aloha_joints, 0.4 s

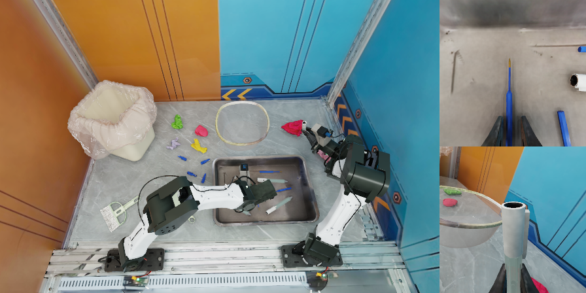R joints -26 117 46 70 -66 -23, 444 -347 149, 76 65 -1, 60 -70 38, 14. L joints -69 126 86 -35 -33 -63, 251 -85 21, 58 0 -81, -2 -100 -1, 20. Camera -120 -8 912, 55 1 -84, -2 -100 -2
[-1.200, 2.199, 1.492, -0.609, -0.571, -1.103, 0.21, -0.456, 2.044, 0.803, 1.219, -1.155, -0.406, 0.15]

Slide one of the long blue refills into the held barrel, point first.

[-1.200, 2.202, 1.476, -0.594, -0.573, -1.102, 0.20, -0.456, 2.044, 0.803, 1.222, -1.155, -0.406, 0.00]
